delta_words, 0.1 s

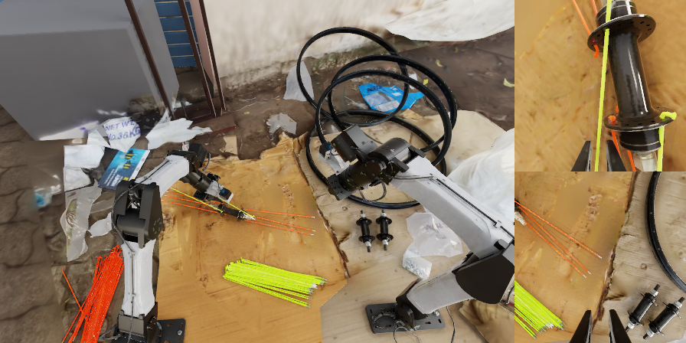R 200 603 429, -19 92 35, 87 -1 49, 17. L -161 798 534, 48 88 -1, -50 26 -83, 15. Camera 838, -2 77 64, 100 3 0

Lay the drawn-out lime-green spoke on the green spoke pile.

R left 41 down 9 away 9 tipaway 1 ccw 3 close 1 L left 17 up 41 near 17 ccw 6 open 1
